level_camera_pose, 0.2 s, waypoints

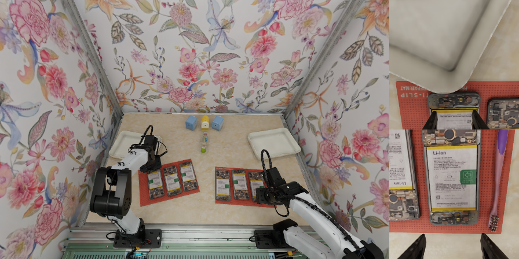R 333 855 276, 1 97 24, 100 0 -5, 57. L -217 869 436, -6 98 21, 97 1 26, 38. Camera 913, 1 78 63, 100 -1 0
R583714319501597524600500495057 L446717359494598521597501526038

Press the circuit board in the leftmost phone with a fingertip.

R583714319501597524600500495056 L446717360495598521597500526000
